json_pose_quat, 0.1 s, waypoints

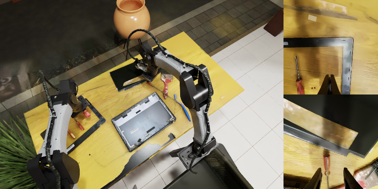R 457 -302 49, 10 -1 -100, 32 -95 4, 38. L 502 113 48, 23 -1 -97, 20 -98 5, 5. Camera 117 -23 792, 34 -22 -91, -54 -84 0
{"right": {"position": [0.457, -0.302, 0.049], "rotation": [0.012, 0.985, 0.162, 0.049], "gripper": 0.038}, "left": {"position": [0.502, 0.113, 0.048], "rotation": [0.015, 0.988, 0.101, 0.114], "gripper": 0.005}}

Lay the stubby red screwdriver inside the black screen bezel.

{"right": {"position": [0.446, -0.298, 0.040], "rotation": [0.008, 0.985, 0.171, 0.023], "gripper": 0.037}, "left": {"position": [0.496, 0.119, 0.024], "rotation": [-0.011, 0.990, 0.103, 0.097], "gripper": 0.000}}
